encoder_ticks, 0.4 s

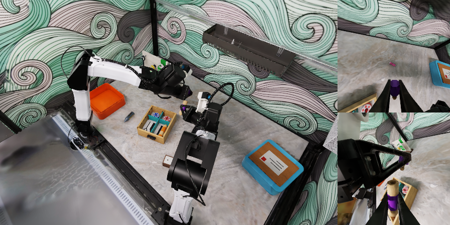R joints 22 100 51 27 -53 28, 355 -23 183, 24 94 -23, 64 -33 -69, 20. L joints -41 106 84 -19 -22 -38, 425 9 206, 78 -19 -60, -2 -96 28, 19. Camera -96 -360 821, 46 44 -77, 69 -72 0
2293,3185,2623,2357,1448,2365,20,1586,3249,3002,1830,1799,1611,19

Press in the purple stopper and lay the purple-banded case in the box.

2286,3217,2652,2370,1406,2402,8,1556,3212,2963,1911,1742,1584,7
